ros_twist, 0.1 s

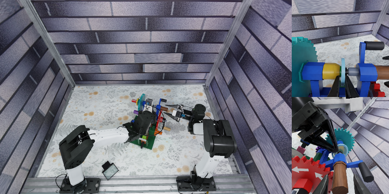R 360 -171 198, 34 94 1, 72 -26 64, 43. L 366 -76 200, 90 -32 -29, -33 -94 2, 12. Camera -115 -36 903, 63 -1 -78, -2 -100 0

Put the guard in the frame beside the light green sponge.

right_twist: {linear: {x: -0.005, y: -0.035, z: -0.001}, angular: {x: 0.00, y: 0.00, z: 0.00}}
right_gripper: {position: 0.044}
left_twist: {linear: {x: -0.052, y: 0.022, z: 0.012}, angular: {x: 0.05, y: 0.04, z: 0.04}}
left_gripper: {position: 0.011}
